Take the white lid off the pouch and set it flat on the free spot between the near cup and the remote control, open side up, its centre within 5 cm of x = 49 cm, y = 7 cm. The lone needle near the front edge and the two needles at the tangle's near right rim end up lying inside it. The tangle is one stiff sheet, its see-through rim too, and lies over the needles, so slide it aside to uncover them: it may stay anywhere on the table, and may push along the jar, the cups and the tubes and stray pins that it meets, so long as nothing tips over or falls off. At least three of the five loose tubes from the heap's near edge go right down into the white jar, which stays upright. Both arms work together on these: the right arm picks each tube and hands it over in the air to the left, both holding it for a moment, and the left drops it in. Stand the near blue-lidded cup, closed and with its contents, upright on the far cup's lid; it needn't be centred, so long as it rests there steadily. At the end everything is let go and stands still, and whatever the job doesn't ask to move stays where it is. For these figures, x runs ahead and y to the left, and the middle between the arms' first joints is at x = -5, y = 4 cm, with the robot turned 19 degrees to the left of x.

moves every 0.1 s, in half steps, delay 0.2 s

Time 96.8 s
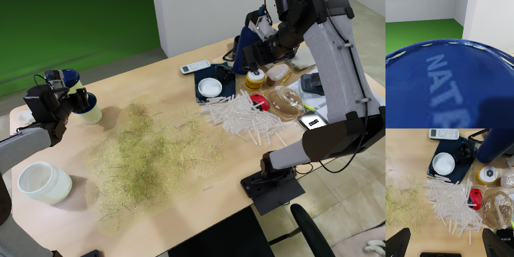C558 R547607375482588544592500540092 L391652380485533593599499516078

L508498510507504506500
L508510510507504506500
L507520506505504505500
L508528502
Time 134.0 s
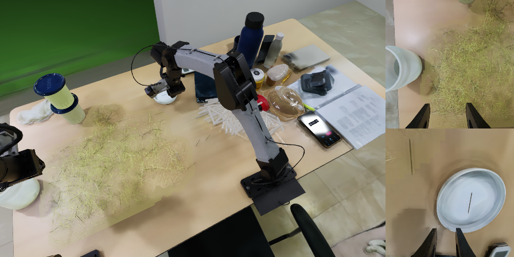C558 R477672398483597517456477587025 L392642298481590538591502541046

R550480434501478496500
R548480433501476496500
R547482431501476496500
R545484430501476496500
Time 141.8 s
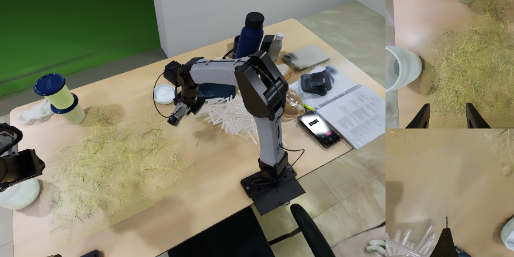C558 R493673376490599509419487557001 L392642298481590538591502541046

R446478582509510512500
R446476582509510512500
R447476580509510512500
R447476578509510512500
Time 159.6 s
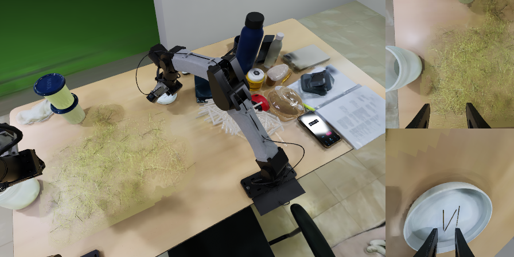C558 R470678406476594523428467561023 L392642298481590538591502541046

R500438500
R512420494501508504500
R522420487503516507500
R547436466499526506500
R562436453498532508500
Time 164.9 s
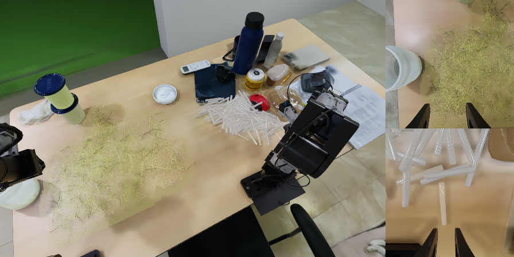C558 R590673347497599513593498537023 L392642298481590538591502541046

R497506493
R496506493
R496506493
R497502495
hold
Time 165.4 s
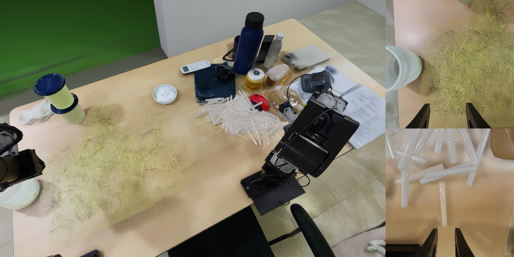C558 R589674347497599512593499537023 L392642298481590538591502541046

hold
hold
hold
hold
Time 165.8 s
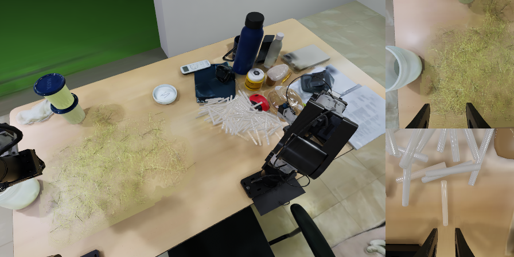C558 R589674346497599513592498538023 L392642298481590538591502541046

R498510500500498500500
R499518498500496500500
R495522495498494501500
R495522495497492503500
R495520497497494503500
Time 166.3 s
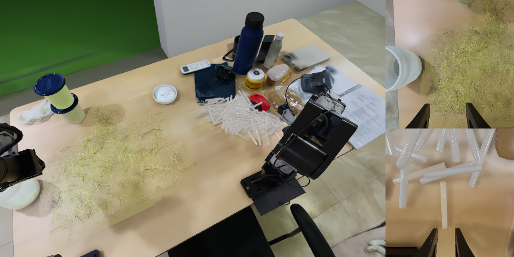C558 R589676346498599514592496539023 L392642298481590538591502541046

R495520497
R497520497
R497518497
R497512497
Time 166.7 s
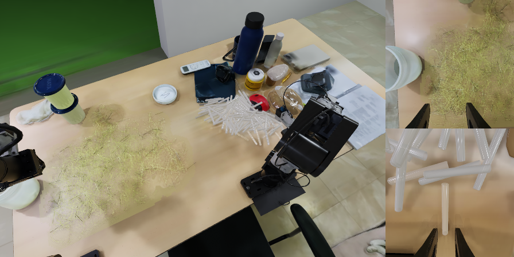C558 R589679346497599514591497542023 L392642298481590538591502541046

R497508497
R497506497
R497504497
R499504498
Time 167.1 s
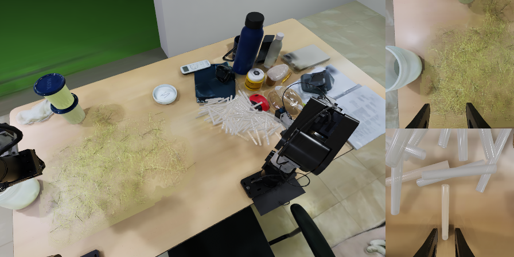C558 R589680346497599514591497542023 L392642298481590538591502541046

R499504498
R499502498498500501476
R500500500500500500476
R500500500500500500494
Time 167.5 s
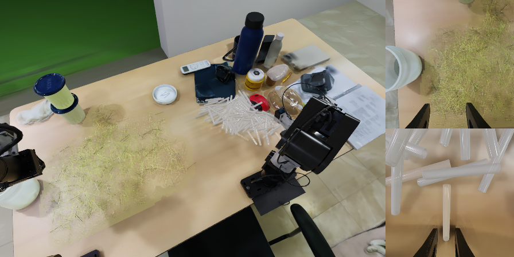C558 R589681346496599513591498542015 L392642298481590538591502541046

R500500500500500500495
R500500500500500500494
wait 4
R501472496 L515502506499500494500
R504444493 L530504513499502487500
R502418499 L543506518500502482500
R505404513507500496494 L548506521499502477500
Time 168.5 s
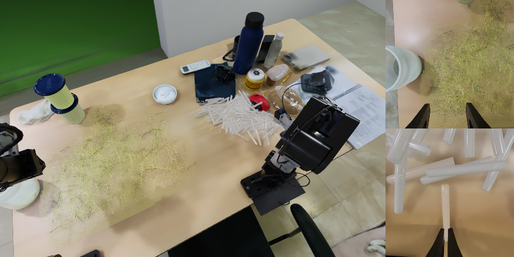C558 R587680344494599511591501542006 L393642298482591538591501541046

R478422513504498501494 L552502524501502478500
R455440516501500506494 L552498524502502476500
R435456516498502510494 L554498525503502476500
R428464518495506511494 L553496527503500476500
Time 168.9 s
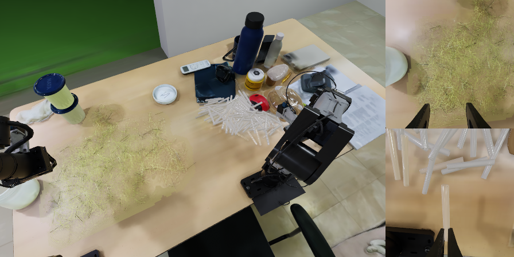C558 R585668343492599509590504544006 L400644301491592537592494539046

R424466517495508511494 L555498529503502476500
R420468516495512513494 L552498531503502476500
R418468516495514513494 L553496529503502476500
R419468514494514515494 L553496529503502476500
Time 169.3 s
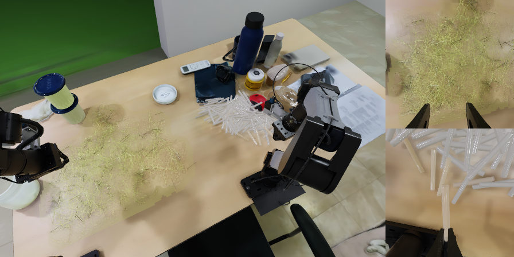C558 R572664344484599503587512547006 L408645303501593537591484537046

R415468511492514517494 L555494529503502476500
R414468509492514519494 L555496529502502476500
R410468506490514518494 L555496529502502474500
R411470504490514518494 L555496529502502474500
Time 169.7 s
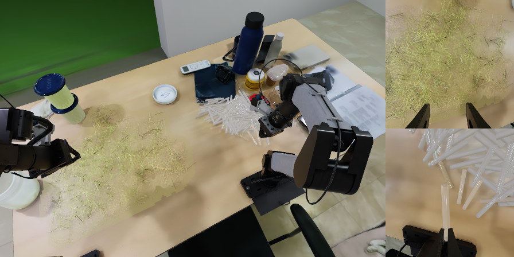C558 R559662345477597499586521547006 L416646307511592537590475536046

R409470503490514518494 L555496527502502474500
R409472502489514520494 L558496526502502476500
R407472503489512520494 L558498526502502476500
R406472499487512520494 L556500523500502475500
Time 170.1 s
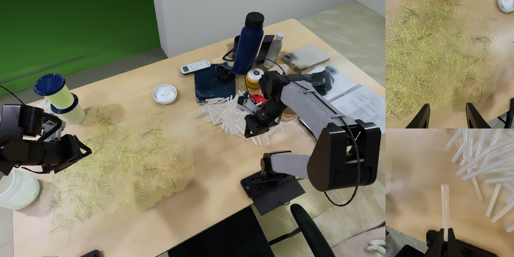C558 R546660344469595492584531545006 L423646311522590538587465534046

R404470496487512520494 L554502523500502475500
R405470492487512520494 L555504521498504475500
R406472490487510520494 L557506519498504475500
R407472487485510519494 L558508517496504474500
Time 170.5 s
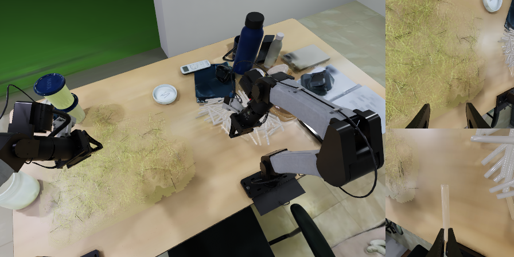C558 R532658343461591487581541543006 L431645315531586540583455532046

R407472485483510519494 L556510515496504474500
R408472483483508519494 L555512513493504476500
R408472481483508519494 L555516511493504476500
R408472479483508519494 L557518509491504475500
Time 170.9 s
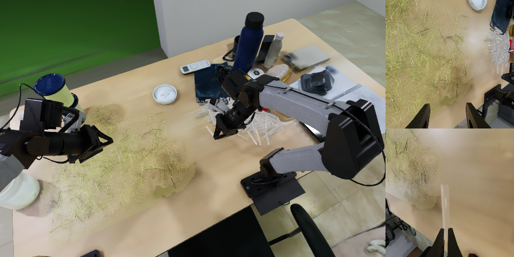C558 R518658341452586483577550540006 L439645319541581541578445530046

R409472477484508517494 L555522509491504475500
R409474475482506516494 L554524508489506475500
R409476475482506516494 L554526506489506477500
R409474477482506516494 L554526506489506477500
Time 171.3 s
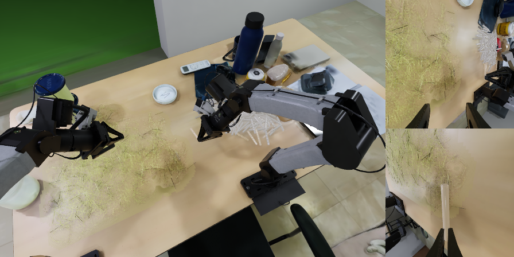C558 R504657338444580478571560537006 L447645323551576541572437527046

R411474475482506514494 L554526504491506475500
R411474475482504514494 L552528506491506475500
R415474476484504515494 L547534501489506477500
R424474480485504513494 L541534499488504481500
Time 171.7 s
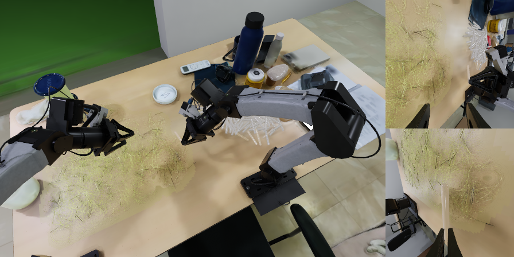C558 R491656334437573473565569532006 L455646326560569540566429525046

R436474483487504511494 L534534496488504483500
R455476490490504508494 L524526493489504487500
R459476491492502506494 L520524492490504489500
R459476491494500507494 L520522494492504490500
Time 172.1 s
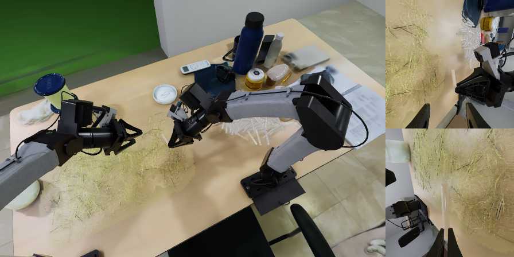C558 R481656332432567470561574527006 L460649328566564539559424525046

R457476490496500509494 L520524494492504492500
R461476491496500507494 L518526492491504494500
R465476492496500507494 L516526491491504494500
R466476494498500508494 L514524493494504492500
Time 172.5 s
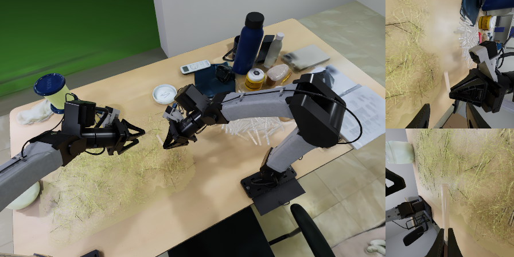C558 R477656331430564468560576525006 L462649329569562538557421525046

R466476494498500508494 L514524493494504492500
R465476492498500508494 L514524493491504494500
R471478493499500506494 L512522491491504496500
R476478497 L511518490493504496500
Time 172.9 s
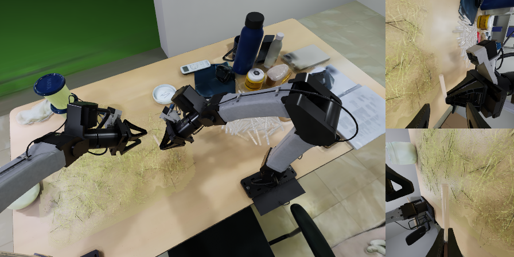C558 R474656330429563467558578523006 L463650329570560538555420525046

R480476499 L508514492495504497500
R482476500 L508514492495504497500
R482478498 L508516492495504497500
R482478498 L506514493
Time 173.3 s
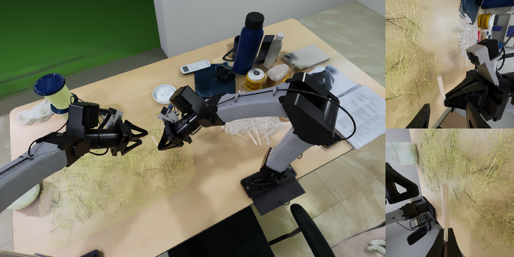C558 R473655330429562467558578522006 L464651329571560537554420526046

R486484497 L503510495
R492492498 L502504499
hold
hold
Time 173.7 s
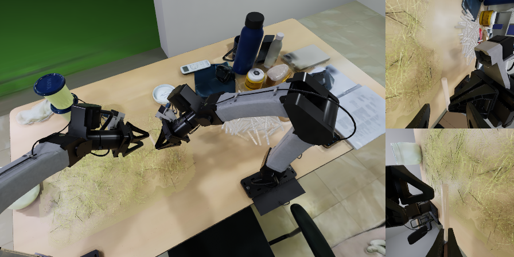C558 R471653329428561467557579523006 L465653328572560535553420527046

hold
hold
L509510504496496499500
L515516508492492498500
L517522508488490497500
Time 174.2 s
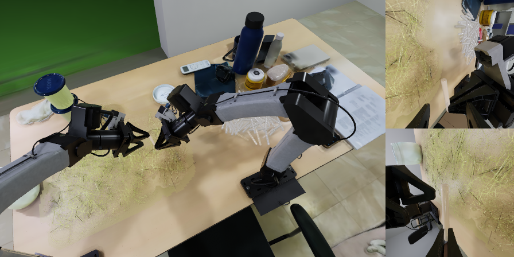C558 R471653329428561467557579523006 L465653328573559535553419526046

L512522509488488497500
L508518510492490500500
L506516510494492501500
L506514512497494503500
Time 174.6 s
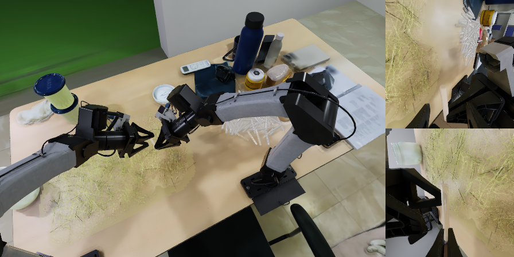C558 R471653329428561467556579523006 L469655329574559534550419531046

L507512512499494504500
L507510512499494504500
L501504513
L497500512
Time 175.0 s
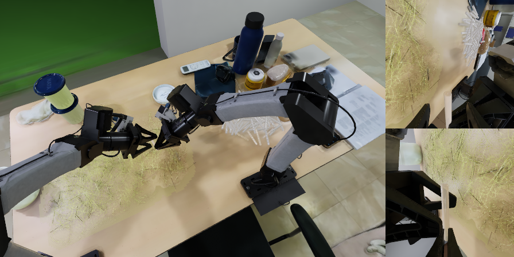C558 R471653329428561467557579523006 L471657329574559533550420534046

L495496513
L495496513
L495496513
L495496511
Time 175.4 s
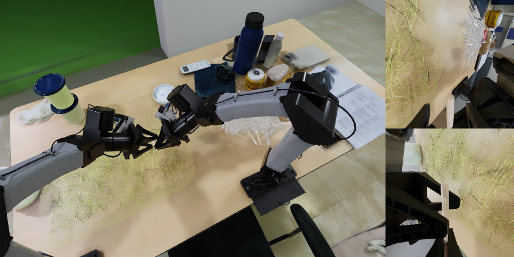C558 R471653329428561467557579523006 L471658329573560533550420535046

L497494512504498501460
L498492510504498501460
L498492508504498501477
L498492508504500501494
